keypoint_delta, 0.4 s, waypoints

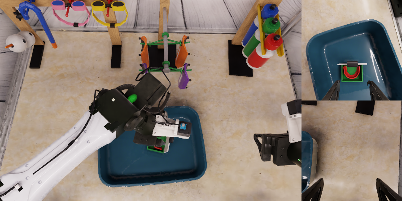R 327 536 90, -5 85 52, 100 1 7, 87. L 35 591 106, 50 86 -14, -22 -3 -97, 49. Camera 754, 0 94 34, 100 0 0

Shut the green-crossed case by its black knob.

R500500500496500499505500500 L520527494500502501502499510
